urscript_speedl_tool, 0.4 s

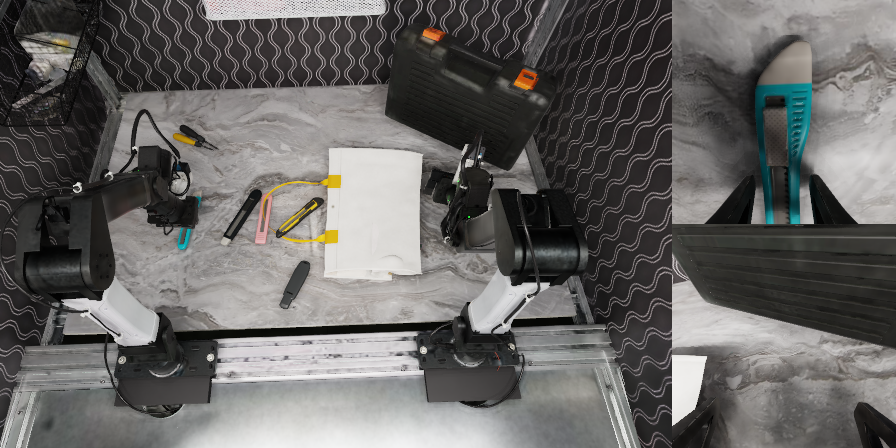R 271 820 565, 7 43 90, 98 16 -15, 95. L -365 867 474, 2 97 25, 100 0 -5, 41. Camera 885, -1 88 47, 100 1 0

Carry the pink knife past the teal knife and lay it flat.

speedl(in_tool([0.000, 0.000, 0.000, 0.00, 0.00, 0.00]), a=5) # right
rq_move(0) # right
speedl(in_tool([0.016, 0.006, -0.079, 0.00, -0.02, 0.00]), a=5) # left
rq_move(145) # left
